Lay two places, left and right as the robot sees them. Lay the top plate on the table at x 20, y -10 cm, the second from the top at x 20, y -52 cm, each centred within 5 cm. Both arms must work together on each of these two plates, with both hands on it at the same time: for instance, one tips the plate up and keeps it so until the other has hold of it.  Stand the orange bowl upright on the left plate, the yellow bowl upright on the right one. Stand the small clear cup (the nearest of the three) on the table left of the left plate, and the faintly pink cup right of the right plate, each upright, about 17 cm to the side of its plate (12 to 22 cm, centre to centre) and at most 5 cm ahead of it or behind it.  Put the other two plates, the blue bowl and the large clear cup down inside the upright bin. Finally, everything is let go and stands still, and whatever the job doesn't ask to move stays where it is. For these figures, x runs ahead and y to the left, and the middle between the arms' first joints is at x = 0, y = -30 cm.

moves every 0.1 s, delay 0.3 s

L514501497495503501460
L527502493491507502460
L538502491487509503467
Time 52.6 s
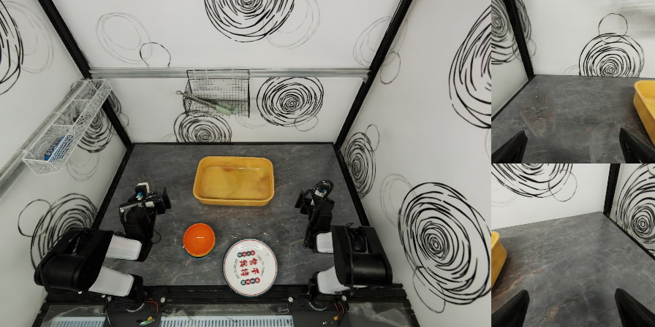C550 R571698375516528595598508481093 L408688373486510598599502514092

L538505491485509504486
L536512491481508505493
L534517490479507506500
L534517488479507507500
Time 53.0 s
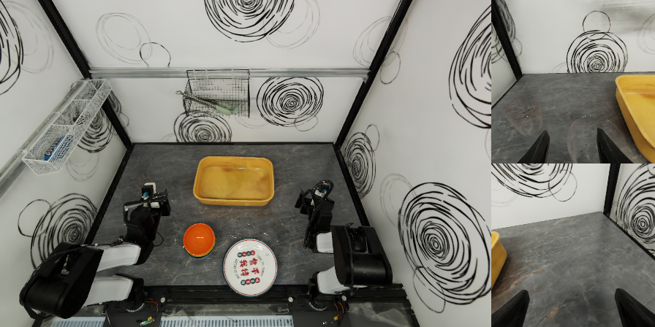C550 R571698375516528595598508481093 L420685370497516599600504502040

L534516488480507507500
L533514487480506507500
L532511487481506506500
L532509488482506506500
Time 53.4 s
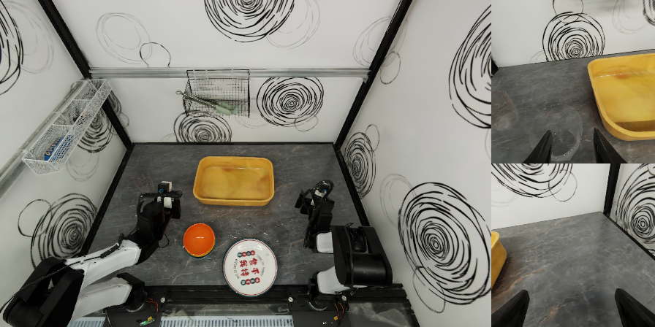C550 R571698375516528595598508481093 L434688367508533594599509488040

L532510488482506506500
L532513487482507507500
L533512486482507507500
L533510486482507506500
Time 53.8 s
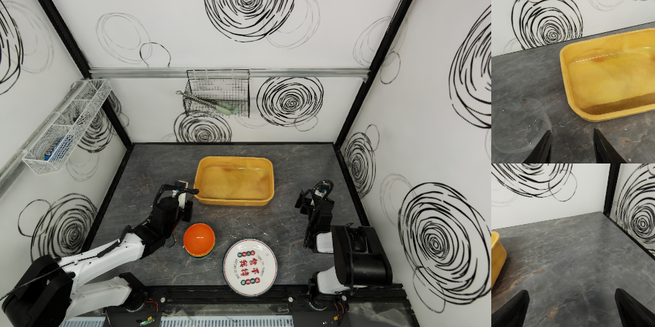C550 R571698375516528595598508481093 L447689364516548586597510476040

L535509486482508506500
L535509485482508506500
L536509484482509506500
L536509483482509506500
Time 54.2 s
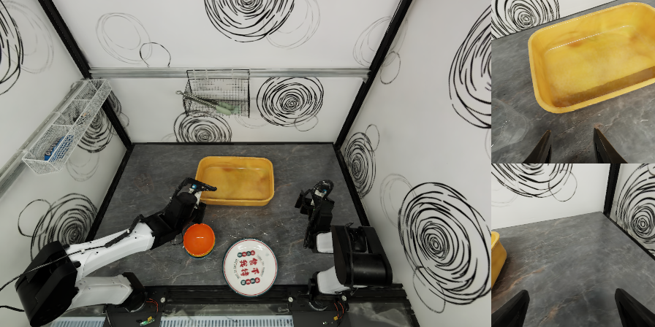C550 R571698375516528595598508481093 L460690360521562575593511465040

L536509483482509506500
L535509483482510506500
L535509482481510506500
L532509482482509506500
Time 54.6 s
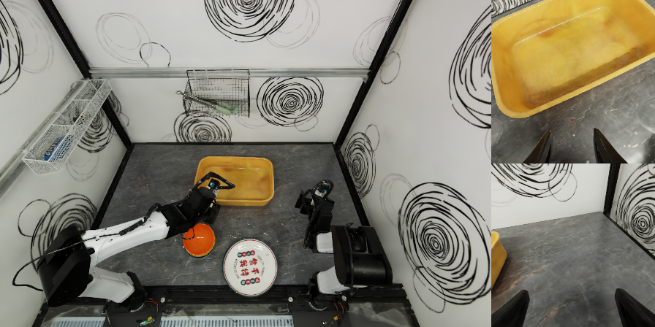C550 R571698375516528595598508481093 L474692357525574562588509454040

L528508483484508505500
L521508483486507505500
L510507487489504505500
L508506489491504504500
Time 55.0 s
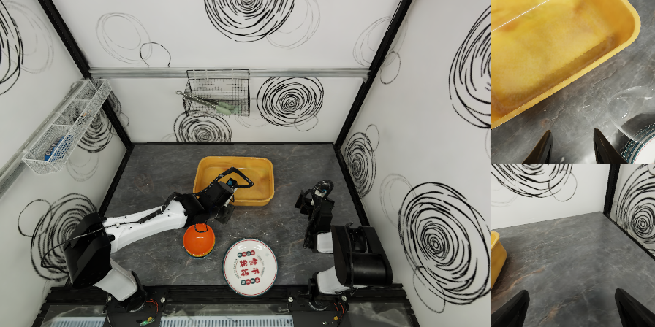C550 R571698375516528595598508481093 L486693354529583547582504443040

L508505490492503504500
L510505491492503504500
L510504492493503503500
L507504492494503503500
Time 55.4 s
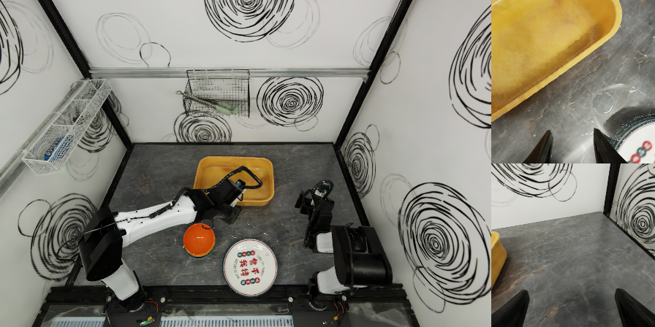C550 R571698375516528595598508481093 L490694351529587539580501440040

L506504492494503503500
L507504493494503503500
L507504494495503503500
L503504494496502503500
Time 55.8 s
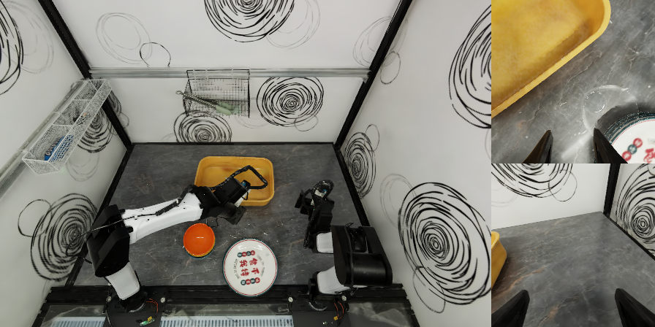C550 R571698375516528595598508481093 L494694350529589535578499438040

L500503494497501503500
L499502495497501503500
L499502497498501503500
L500502497498501503500
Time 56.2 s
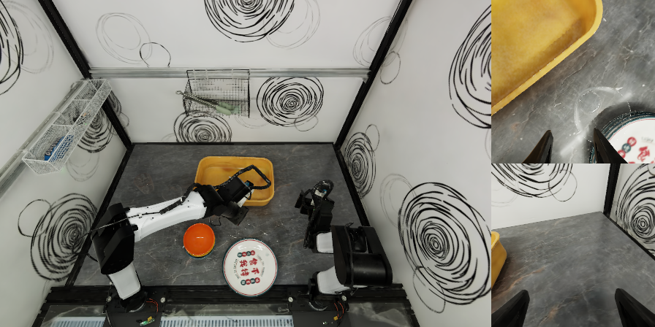C550 R571698375516528595598508481093 L496694349529590531577497436040

L499503497498500503500
L499503498
L499502498
hold
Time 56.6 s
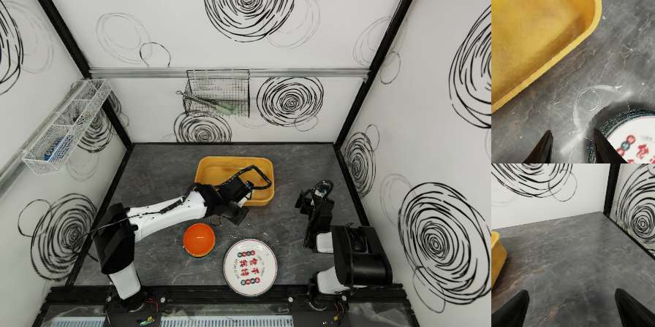C550 R571698375516528595598508481093 L496694349528591530577498436040

hold
hold
hold
hold
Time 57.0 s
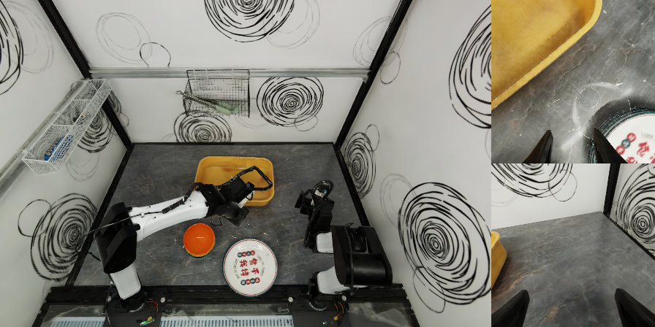C550 R571698375516528595598508481093 L495695348527592529576498436040

L503509504
L505518507
L507523509
L507523509
L505520508
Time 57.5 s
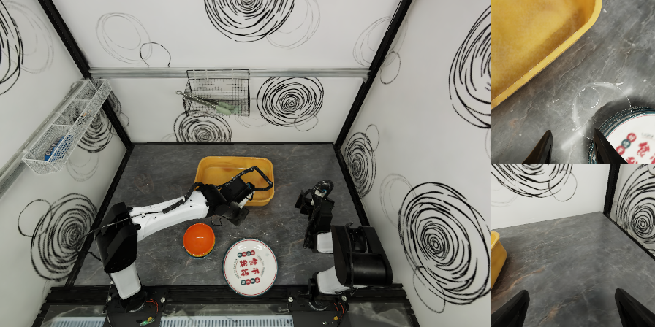C550 R571698375516528595598508481093 L496697349526592529576498436040

L504518506
L502517505
L500516503
L498513502
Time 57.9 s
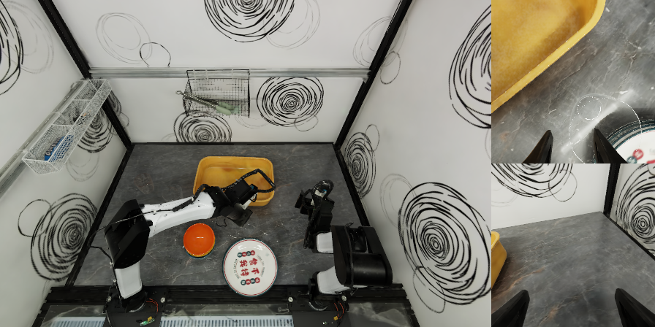C550 R571698375516528595598508481093 L499701351527592529576498436040

L497510501
L497508500
L496508500
L496509500
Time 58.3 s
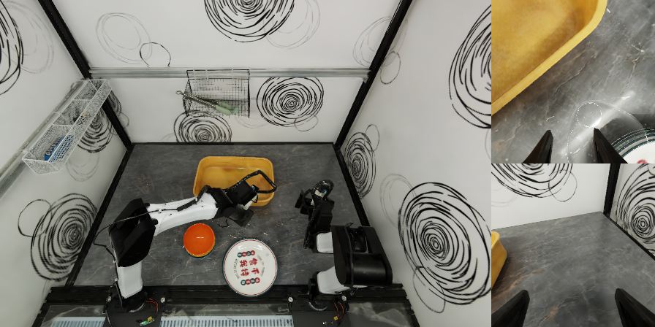C550 R571698375516528595598508481093 L500704352527592529576498436040

L496507500
L497504501
L498502501
L499500501500500499460
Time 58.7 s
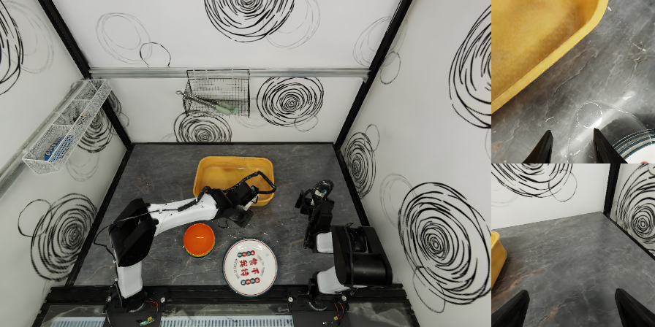C550 R571698375516528595598508481093 L500706351527592529576498436040

L500500500500501500460
L500499500500501500484
L500499500500501500494
L500499500500501500494
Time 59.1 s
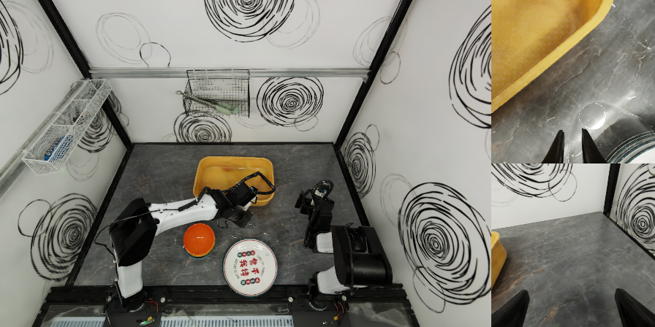C550 R571698375516528595598508481093 L499706352527592529577498436006

L500499500500500500494
L500490500
L500481500
L500473500
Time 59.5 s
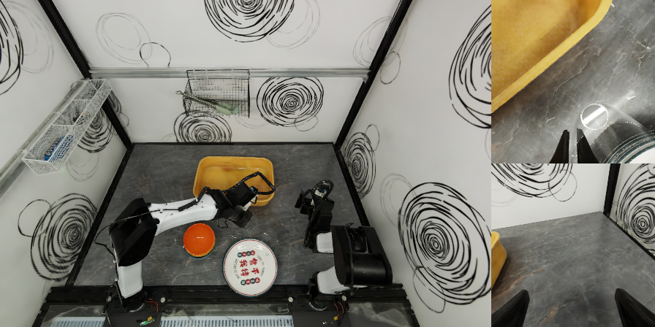C550 R571698375516528595598508481093 L499706352527592529576498435007

L501465501
L502469501
L501476500
L500482500
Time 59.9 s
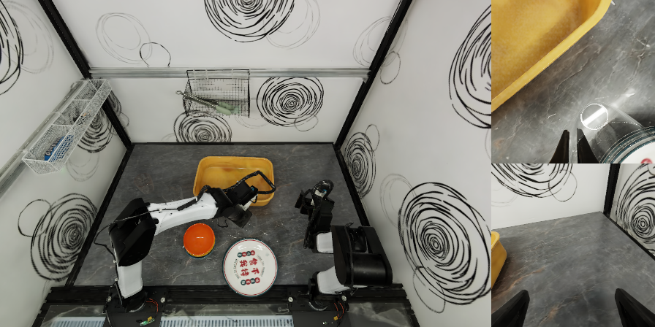C550 R571698375516528595598508481093 L499704351526593528576498435007

L501482500502500498494
L502481501503500497494
L503482502503500497494
L503485502502500497494
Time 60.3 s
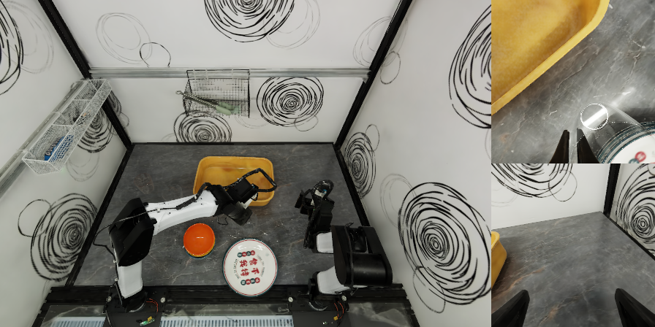C550 R571698375516528595598508481093 L499702351524593527576499436007

L502491502
L500499500
L499503499
L499503499
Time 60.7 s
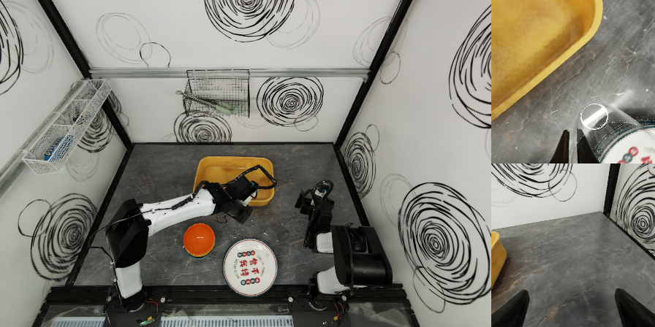C550 R571698375516528595598508481093 L499697352527592529576498436007

L500503500
L500503500
L500503500
L500503500
L500503500
L500503500
L500503500
R489500497496495499464 L487498504
R477500494493490499464 L474494509
R467499491490486498481 L462490512
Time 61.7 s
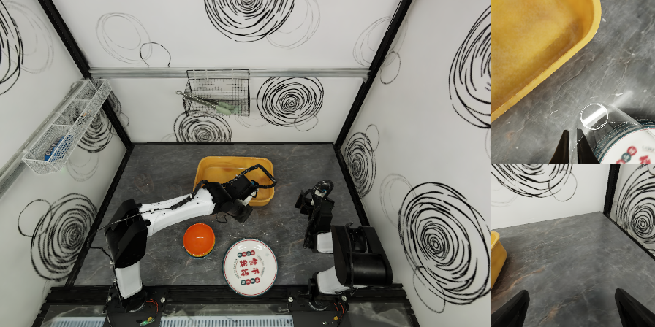C550 R571698375516528595598508481093 L499697352527592529576498436007

R462500491488483498500 L457485512
R462505491485483497500 L459483510
R463506491484483497500 L461486508499503500494
R462506490484482496500 L460490505498504501494
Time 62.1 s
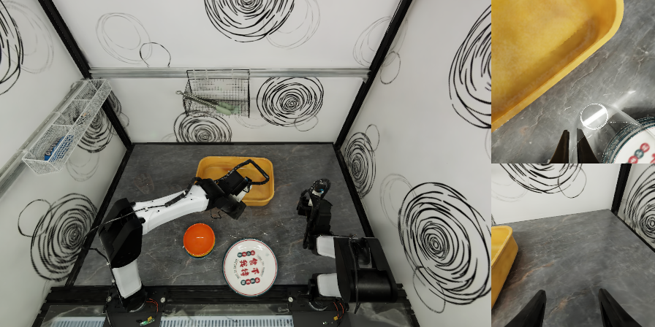C550 R564697373506533594599507491058 L490695357526592530578498438007

R462506488484482496500 L459492504498504502494
R462505488484482496500 L459493501497504502494
R462503487484482496500 L459493500498504501494
R463502487485482497500 L459494498498504501494
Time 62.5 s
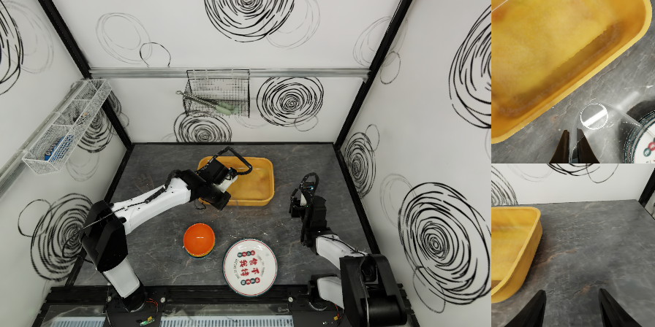C550 R553698370492546589600505507058 L477689362526591531579499438007

R463501486486482497500 L458496496497504501494
R463501486486482497500 L459496494497504500494
R462501486485482497500 L459498493497504500494
R463502486485482497500 L459500490497504500494
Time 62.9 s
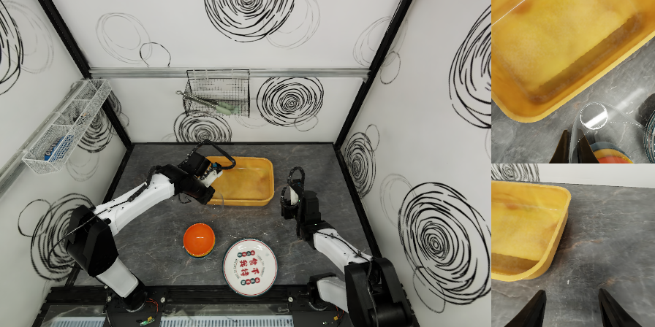C550 R541698368478558579597504523058 L463686365525592531579499438007

R463503484485482496500 L460500490497505500494
R464504483485482496500 L461501488497505500494
R463503483485482497500 L462503487498505500494
R464502483485482497500 L463504484498505499494
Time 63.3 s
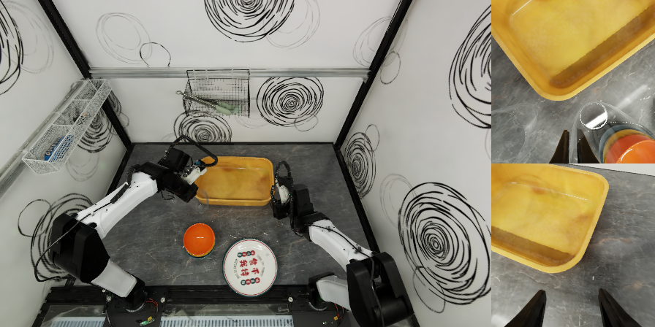C550 R531697365469566568593506537058 L449685365524592530579499439007

R464501482485482497500 L463505484497505499494
R464501482485482497500 L464506483497505499494
R465501481485481497500 L465507482497505499494
R465501480485481497500 L466510479497505498494
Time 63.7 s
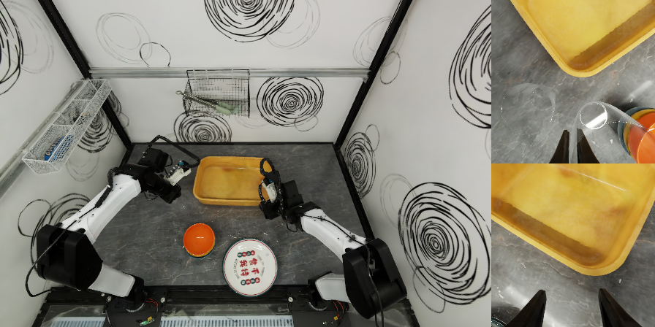C550 R520698362460575553585509551058 L435684363524592530579500439007

R465501479484481497500 L467510478497505498494
R465501478484481497500 L468512477498506498494
R466501478484481497500 L470513476498506498494
R467502477484481497500 L472515475498506498494
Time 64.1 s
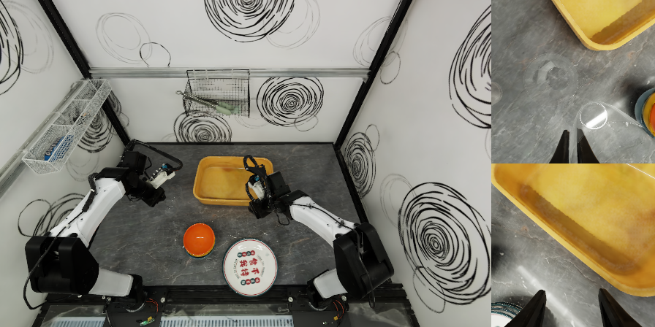C550 R507697359454582534575515565058 L419686360522593529580500440007

R468502476483481497500 L474515474498506497494
R468501475483481497500 L475516473498506497494
R468500474483481497500 L476517472498506497494
R469500473482480497500 L478518472498506497494
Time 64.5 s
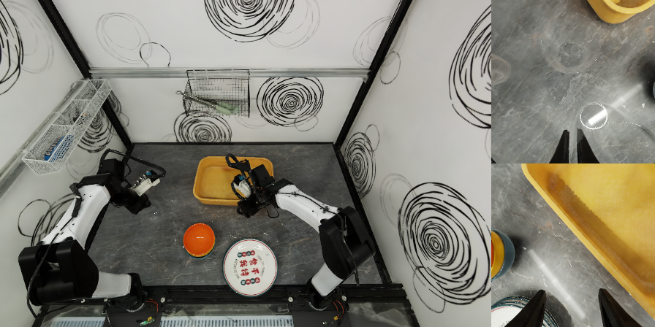C550 R497697357452586518565521573058 L407689354522593529580500440007

R470500472482480497500 L479519472499506496494
R482501474485485497500 L490514480499506496494
R485501473486486497500 L493513482499506496494
R487500474486487496500 L495513484500506496494
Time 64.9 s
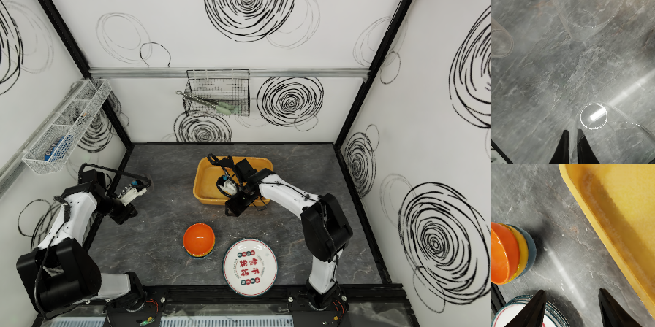C550 R485697355452588500552529580058 L395694347521594528580500440007

R484499478486488497500 L494516483499504495494
R489500479488490497500 L498514486499503495494
R494501478488491497500 L503514492499504495494
R495500479489491497500 L506515494499504495494
